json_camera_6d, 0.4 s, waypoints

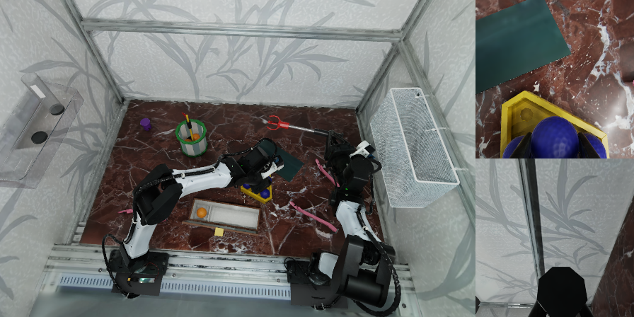R 309 -74 874, -14 -85 50, 0 51 86, 20. L 105 84 1001, 51 19 84, 45 77 -45, 38. Camera 972, 0 -51 -86
{"right": {"position": [0.309, -0.074, 0.874], "rotation": [0.990, -0.118, 0.074, -0.004, 0.508, 0.861], "gripper": 0.020}, "left": {"position": [0.105, 0.084, 1.001], "rotation": [0.732, -0.609, -0.304, 0.452, 0.769, -0.452], "gripper": 0.038}}

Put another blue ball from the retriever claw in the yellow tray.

{"right": {"position": [0.309, -0.071, 0.876], "rotation": [0.990, -0.119, 0.075, -0.003, 0.514, 0.858], "gripper": 0.000}, "left": {"position": [0.103, 0.094, 1.016], "rotation": [0.732, -0.612, -0.299, 0.457, 0.767, -0.451], "gripper": 0.000}}
